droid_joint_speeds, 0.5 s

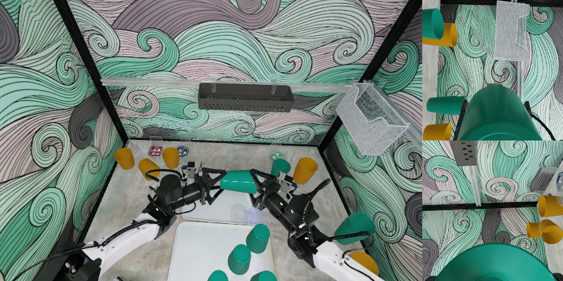R joints 30 67 34 33 -7 90, 330 -85 276, 79 61 0, 0 0 -100, 80. L joints -30 81 43 36 32 -90, 321 14 271, 46 -89 -2, 2 -1 100, 92. Camera -46 39 852, 69 3 -72, 5 -100 1

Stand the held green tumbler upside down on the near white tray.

[0.09, 0.01, 0.02, -0.02, 0.10, -0.01, 0.58, 0.00, 0.00, -0.01, 0.01, -0.01, 0.00, 0.65]
